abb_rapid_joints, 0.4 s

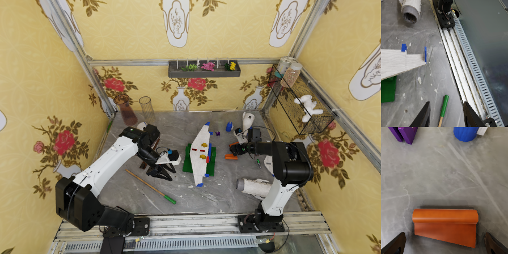R joints -3 106 51 -2 -14 -20, 411 -288 19, 54 21 -82, 36 -93 0, 92. L joints -25 84 74 -85 48 78, 155 95 227, -36 -66 -66, -93 28 22, 39. Camera -109 17 849, 64 -1 -77, -2 -100 0
T_ROB_R: MoveAbsJ [-3.1,106.3,50.9,-2.4,-14.0,-20.2], vmax, fine, tool0;
T_ROB_R: g_MoveTo 92.2;
T_ROB_L: MoveAbsJ [-25.1,84.4,74.0,-84.6,48.4,78.0], vmax, fine, tool0;
T_ROB_L: g_MoveTo 38.8;

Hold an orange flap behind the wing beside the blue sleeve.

T_ROB_R: MoveAbsJ [-2.4,108.1,51.9,-1.7,-13.2,-19.0], vmax, fine, tool0;
T_ROB_R: g_MoveTo 92.5;
T_ROB_L: MoveAbsJ [-25.1,84.4,74.1,-84.5,48.4,78.0], vmax, fine, tool0;
T_ROB_L: g_MoveTo 40.0;
